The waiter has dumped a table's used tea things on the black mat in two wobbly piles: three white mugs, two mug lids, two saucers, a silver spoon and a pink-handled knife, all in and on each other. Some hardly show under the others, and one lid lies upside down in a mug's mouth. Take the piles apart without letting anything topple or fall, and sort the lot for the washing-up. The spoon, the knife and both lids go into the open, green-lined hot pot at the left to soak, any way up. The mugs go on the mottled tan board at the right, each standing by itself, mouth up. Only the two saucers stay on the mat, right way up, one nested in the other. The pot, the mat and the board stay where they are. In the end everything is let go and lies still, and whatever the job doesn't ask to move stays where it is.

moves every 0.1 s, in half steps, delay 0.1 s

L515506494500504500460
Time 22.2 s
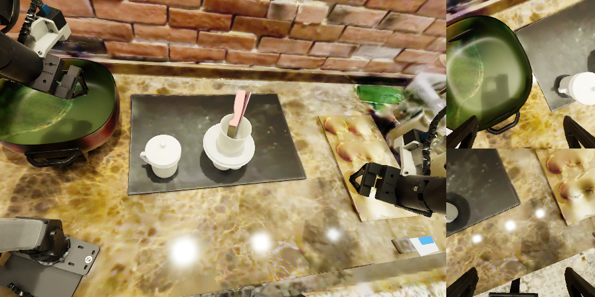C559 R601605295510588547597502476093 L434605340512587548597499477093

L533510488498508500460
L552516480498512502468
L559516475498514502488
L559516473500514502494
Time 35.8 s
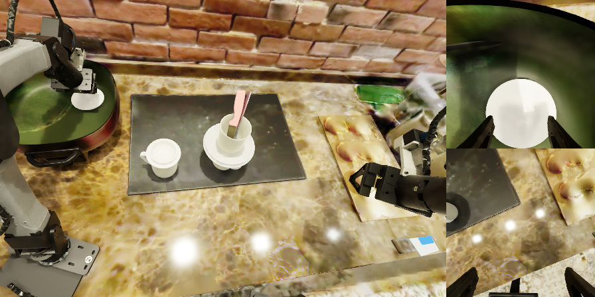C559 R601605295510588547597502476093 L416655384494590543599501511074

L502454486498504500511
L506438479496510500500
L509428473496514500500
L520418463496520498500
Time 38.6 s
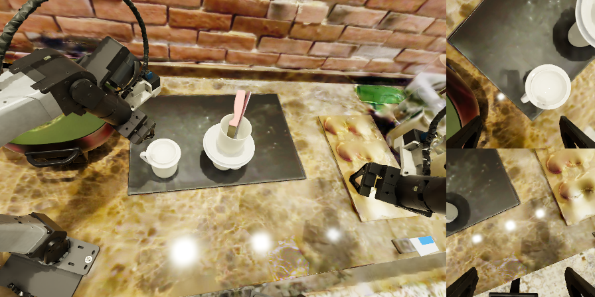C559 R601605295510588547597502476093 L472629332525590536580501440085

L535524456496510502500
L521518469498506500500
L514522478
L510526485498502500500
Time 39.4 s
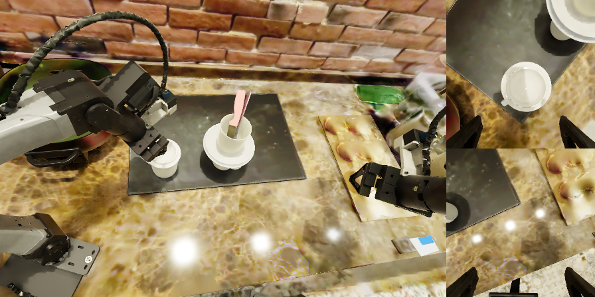C559 R601605295510588547597502476093 L479634327528590534576501435085

L512528484498506502500
L510526485496506502500
L505524487
L503520488
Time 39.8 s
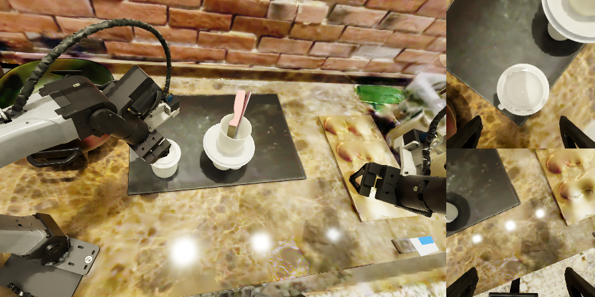C559 R601605295510588547597502476093 L480635327529590534575501434085

L500520486
L500518486
L498516486
L499508492
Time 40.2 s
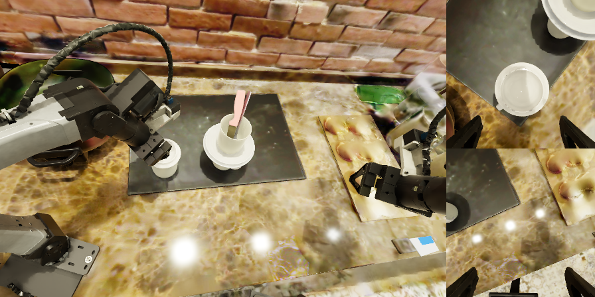C559 R601605295510588547597502476093 L481637326528590533575501433085

L499506494
hold
hold
hold
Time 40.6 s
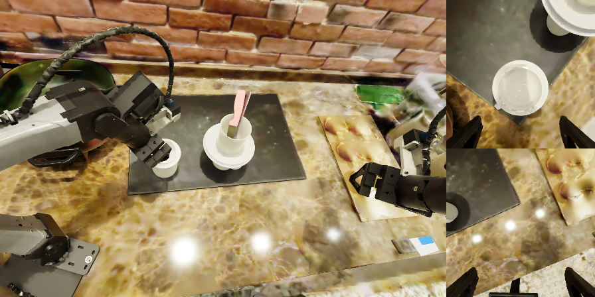C559 R601605295510588547597502476093 L481638325528591532574501433085

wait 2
L503516506
L508536513
L512546519
L517544522502498498500
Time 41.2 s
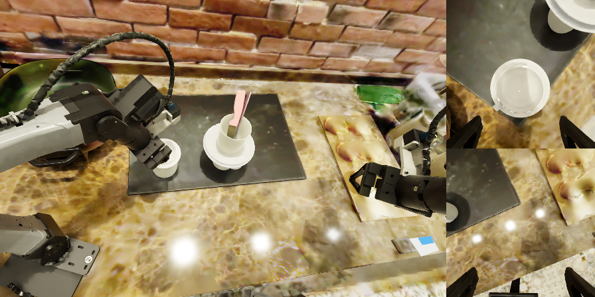C559 R601605295510588547597502476093 L481641325527591531574501433085

L519532524505498495500
L515516520505500493500
L514512518505500495500
L512512519504500496500
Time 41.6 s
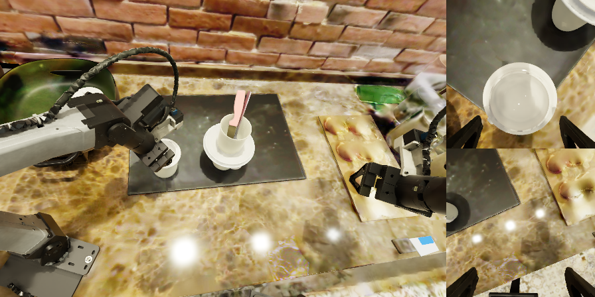C559 R601605295510588547597502476093 L482647327527591531574501433085

L510516517
L510516513
L510516513
L510514513
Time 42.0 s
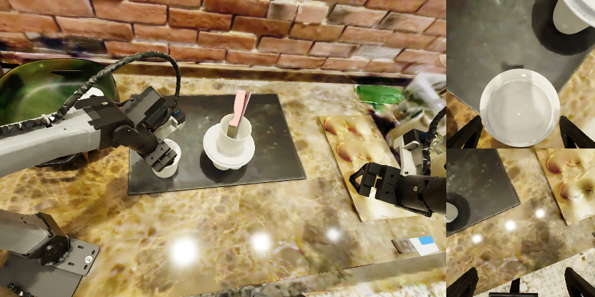C559 R601605295510588547597502476093 L484650329527591532574501433085

L507514511
L505508509
L503504508
L503500508
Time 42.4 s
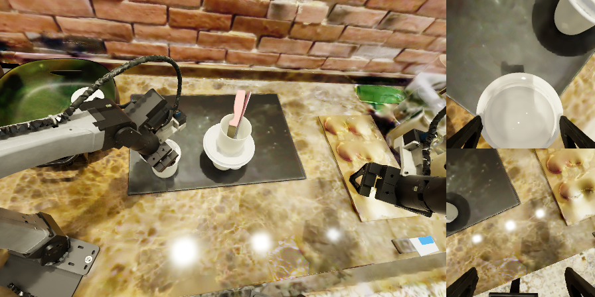C559 R601605295510588547597502476093 L484651329528591532574501433085

L503500506
L501502506
L501502506
L500502504
hold
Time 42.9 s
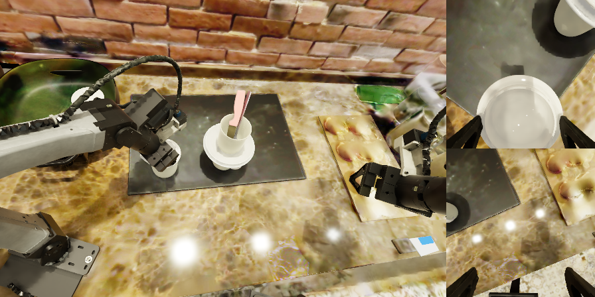C559 R601605295510588547597502476093 L485651330528590532574501433085

hold
hold
hold
hold
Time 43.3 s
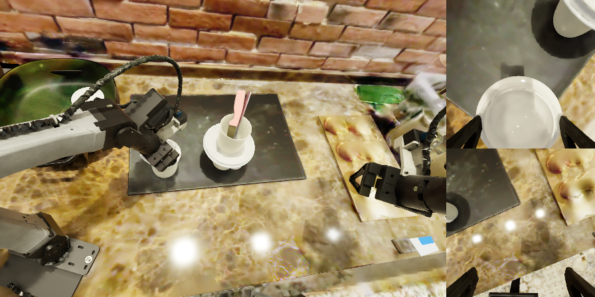C559 R601605295510588547597502476093 L485651330529590532574500433085

L498500500500500500460
L498500500500500502460
L500500500500500502460
L500500498500500502460
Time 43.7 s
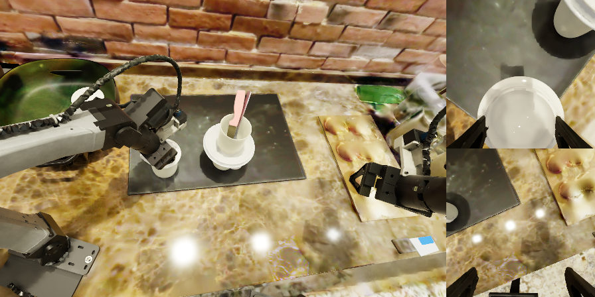C559 R601605295510588547597502476093 L485651330529590532574500433073

L500500500500500502460
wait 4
L500484500
L500470500
L500448500
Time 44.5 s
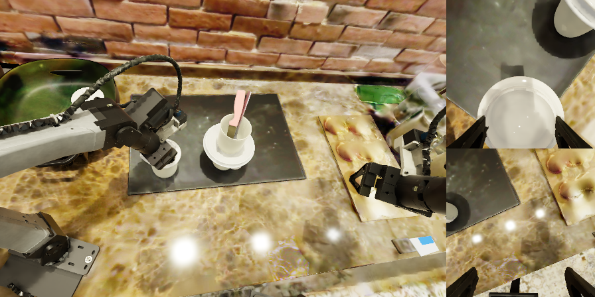C559 R601605295510588547597502476093 L484651330527591531574500433073

L502426502
L501416506504494496490
L496418502500490498490
L482426504498486500490
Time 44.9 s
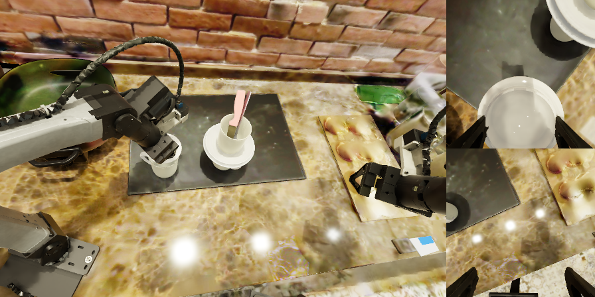C559 R601605295510588547597502476093 L485643330527591531575500433073

L472430505494482501490
L451438510492478503490
L431444516492474503490
L418452520490474503490
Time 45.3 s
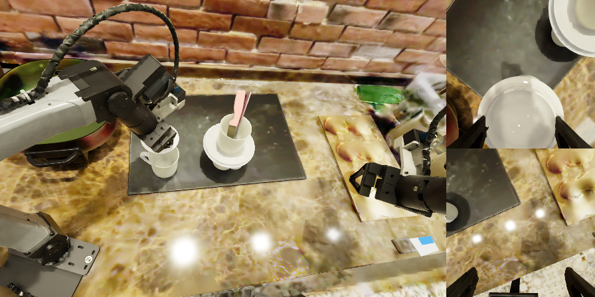C559 R601605295510588547597502476093 L480632333523592531580500440073

L414456520490474503490
L439466513492484501490
L443470513494486501490
L441474515492486499490
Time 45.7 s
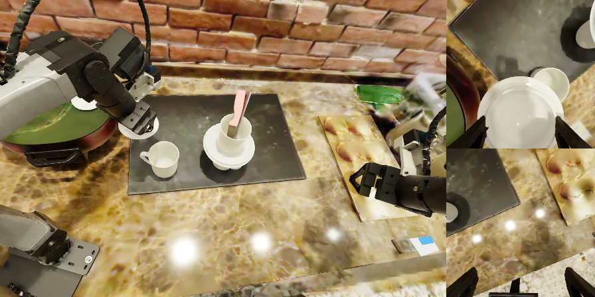C559 R601605295510588547597502476093 L469628337517594530587500451073

L430476524492482499490
L423478531494480499490
L425486529492482501490
L427492531492484499490
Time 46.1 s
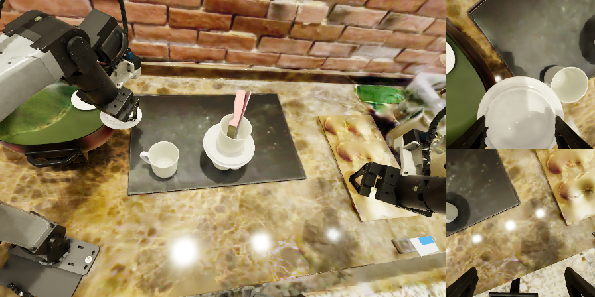C559 R601605295510588547597502476093 L457626342511596527592500462073

L452490520496490498490
L452494522496490498490
L448494524496488498490
L455494526498490498490
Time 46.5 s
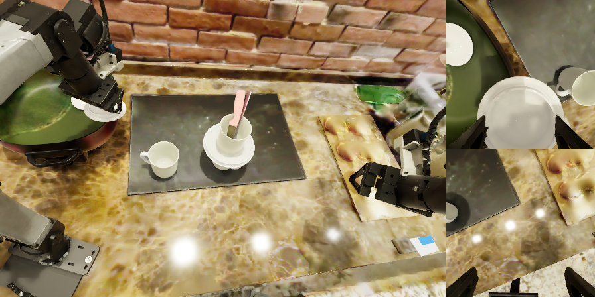C559 R601605295510588547597502476093 L447627347507597523595500470073

L445504529498486498490
L445512529498486498490
L445514533498484500490
L448530534498482500490
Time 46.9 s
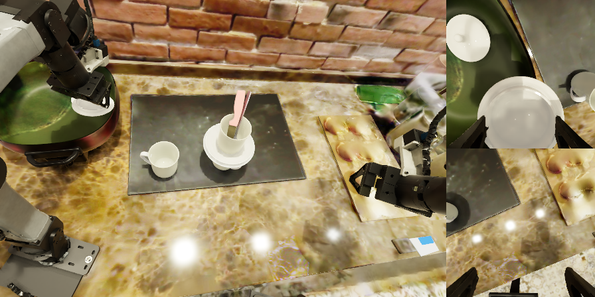C559 R601605295510588547597502476093 L435631352504598518598500480073

L458542533498482500490
L459550531500480502490
L466562522498480502490
L476562517498480504490
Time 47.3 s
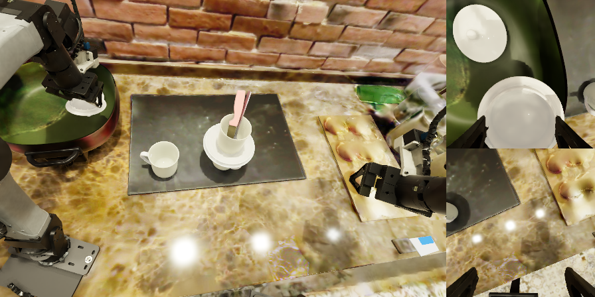C559 R601605295510588547597502476093 L430639355502599514599499487073

L484554516500480504490
L488536516504482502490
L489528513504486502490
L491524511504488502490
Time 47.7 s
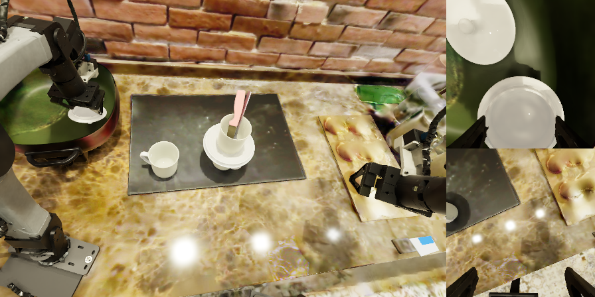C559 R601605295510588547597502476093 L428648357500599512600501495073

L493524509504490502490
L495522505502490502490
L495518505502492502490
L495516505502492502490
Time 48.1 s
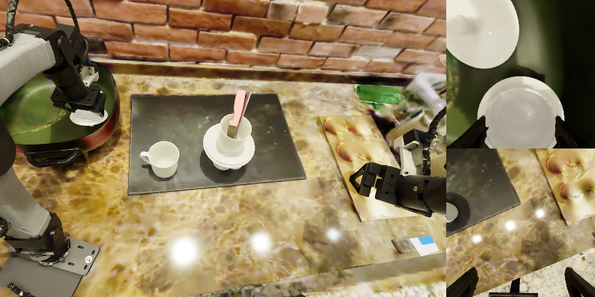C559 R601605295510588547597502476093 L428652357499599511600501497073

L495516505502492502490
L496518502502492500490
L496512502502494500490
L496506502502494500490
